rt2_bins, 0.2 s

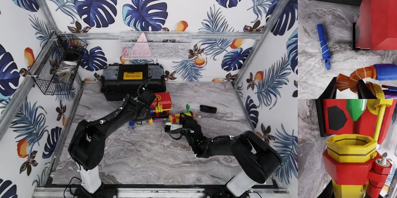R 377 -124 114, 93 14 -35, 34 8 94, 41. L 372 103 133, 43 2 -90, 13 -99 4, 33. Camera -122 54 900, 63 1 -78, 1 -100 0

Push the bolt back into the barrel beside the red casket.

0 128 133 129 128 128 128 255 128 128 128 128 128 128 255
